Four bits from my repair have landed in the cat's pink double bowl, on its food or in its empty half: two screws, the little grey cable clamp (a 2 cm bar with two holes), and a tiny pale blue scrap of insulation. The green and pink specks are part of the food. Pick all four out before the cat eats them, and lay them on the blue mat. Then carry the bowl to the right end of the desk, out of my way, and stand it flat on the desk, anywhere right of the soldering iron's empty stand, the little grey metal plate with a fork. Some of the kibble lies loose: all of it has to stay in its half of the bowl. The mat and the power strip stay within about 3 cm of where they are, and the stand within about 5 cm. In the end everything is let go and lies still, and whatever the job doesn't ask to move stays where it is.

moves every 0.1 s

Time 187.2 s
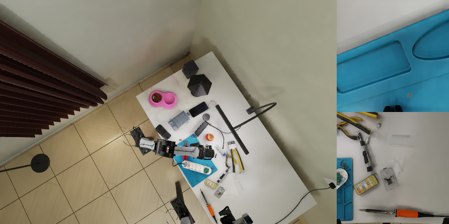C582 R588764143538589525553501415095 L545839226498600501518502402008

L500490501500499499505
L500483503
L500469503
L501455503
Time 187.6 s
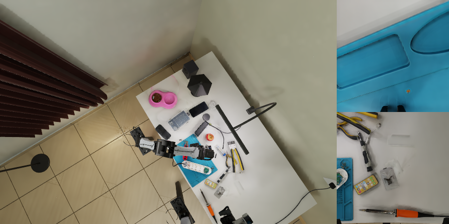C582 R588764143538589525553501415095 L544837226496600502517502402010

L502443506
L501438509499499497500
L492443518500497499500
L486450526500494500500
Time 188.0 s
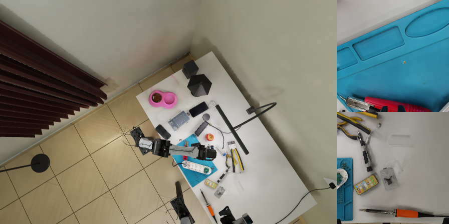C582 R588764143538589525553501415095 L545823228499600501518501402010

L480460534500490501500
L479466538500487501500
L478475540500485500500
L475484541500485501500
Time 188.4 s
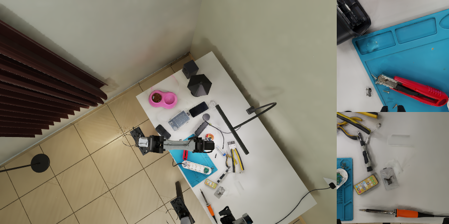C582 R588764143538589525553501415095 L540815240499600501529501404010

L474490541500485501500
L477492541500485500500
L479491540500485499500
L481491540500486497500
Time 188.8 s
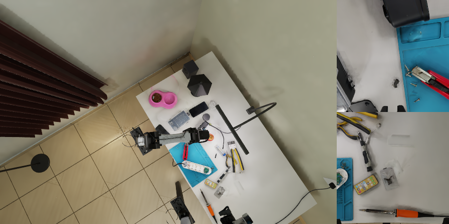C582 R588764143538589525553501415095 L531815253496600501543502410010

L482491540500486497500
L482491540501487497500
L483491540501487497500
L482492540501488497500
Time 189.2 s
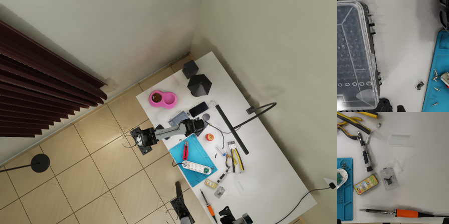C582 R588764143538589525553501415095 L525814266496600500557502418010

L482492540501488497500
L482492541501488498500
L482493540501489498500
L481493540501489498500
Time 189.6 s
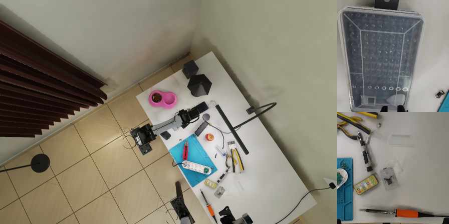C582 R588764143538589525553501415095 L519814279497600500568502426010

L480493540501490498500
L480493540501491498500
L480493540501492498500
L482493541501492498500
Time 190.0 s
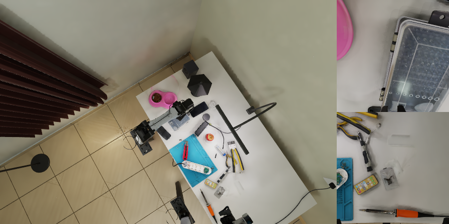C582 R588764143538589525553501415095 L511814292497600499576502435010

L483493542501492498500
L485493543501492498500
L485496543500491499500
L485497542500490500500
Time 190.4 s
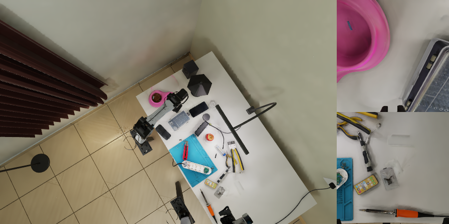C582 R588764143538589525553501415095 L505813305499600501582501443010

L486497543500487500500
L487497543499485500500
L491503541499484500500
L495510537499483501500
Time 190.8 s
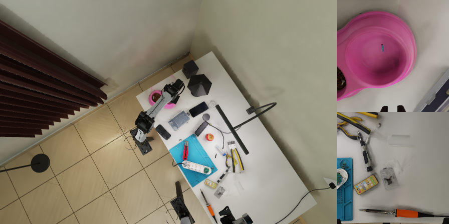C582 R588764143538589525553501415095 L502814319499600501589501455010

L498510522499487501500
L499515513499491501500
L500516509500494500500
L499519510500495500500
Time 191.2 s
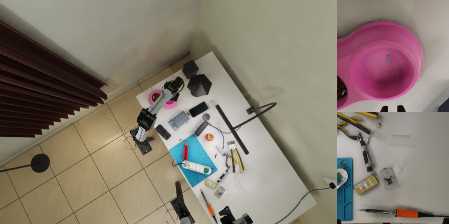C582 R588764143538589525553501415095 L502818322498600500592502460010

L498522509500496500500
L498521508500496500500
L498517507500496500500
L499514507500497500500
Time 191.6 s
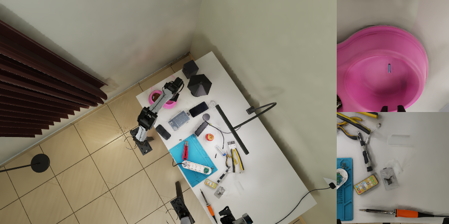C582 R588764143538589525553501415095 L502823323498600500592502461010

L499514506500497500500
L498514506499496500500
L498514505499497500500
L498512505499497500500
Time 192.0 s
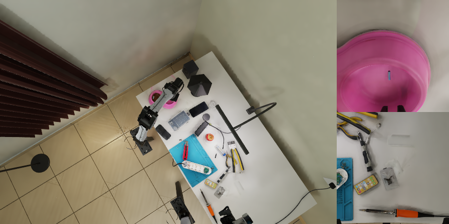C582 R588764143538589525553501415095 L502826324498600500592501461010

L498509504499497500500
L498506504499497500500
L498505504499497500500
L497505503499497501500
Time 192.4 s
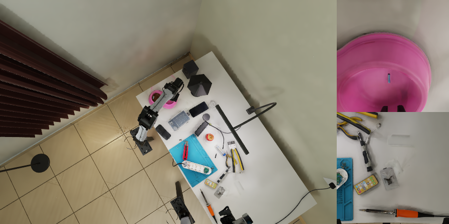C582 R588764143538589525553501415095 L502827324499600500592501461010

L497505503499497501500
L497504502499497501500
L499502502
hold
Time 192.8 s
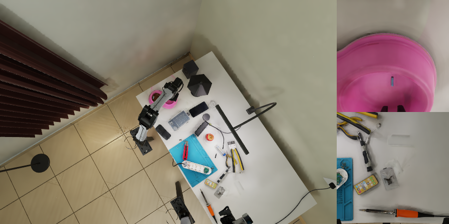C582 R588764143538589525553501415095 L501828324498600499593502463010

L501498502
L501498502
L501498502
L501498502
L501498502
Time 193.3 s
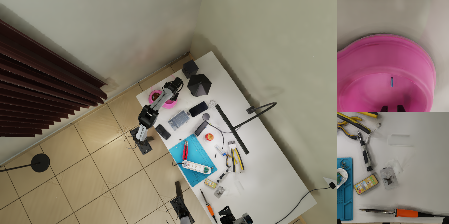C582 R588764143538589525553501415095 L501828325498600499593502464010

L501498501
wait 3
L500507500
L500514500
L499514499
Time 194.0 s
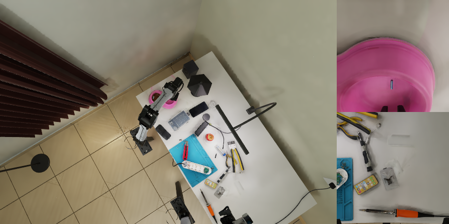C582 R588764143538589525553501415095 L502829326499600501593502464010

L498519497499501500500
L497520496
L497520496
L498517496
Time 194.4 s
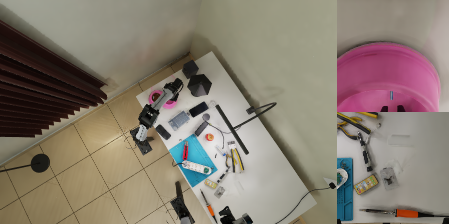C582 R588764143538589525553501415095 L502833325498600500593502464010

L498515497499502500500
L497514496
L497515496
L497516495498502501500
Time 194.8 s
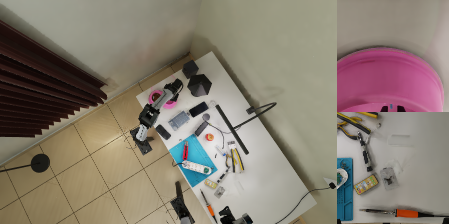C582 R588764143538589525553501415095 L502835326499600501593501464010

L497515495498502501500
L496512495498502501500
L496509495498502501500
L496507495498502501500
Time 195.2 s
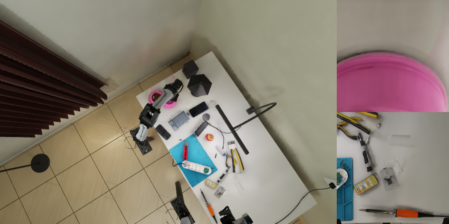C582 R588764143538589525553501415095 L502837326499600501593501464010

L496507495498502501500
L496507494498502501500
L496507494498502501500
L497506495
L498504497
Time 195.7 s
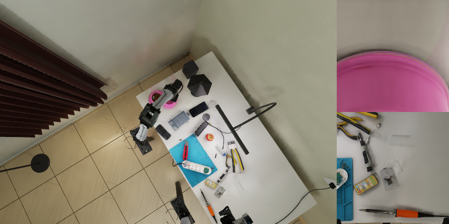C582 R588764143538589525553501415095 L501838325498600500593502463010

L498504497
L498503497
L498503497
L498503497
L498503497
L498503497
L498503497
L498503497
L498503497
L498504498504500498500
